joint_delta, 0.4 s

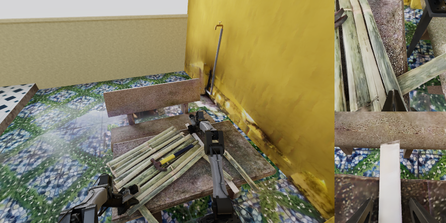R joints -14 149 127 -31 -11 -15, 628 -389 22, 62 3 -78, 6 -100 0, 55. L joints -4 75 31 -40 51 82, 177 119 62, 0 -77 -64, -100 -1 1, 3. Camera -226 77 901, 78 -23 -59, -29 -96 0

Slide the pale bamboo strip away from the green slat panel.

R500499489496501500501 L498511490519493505497
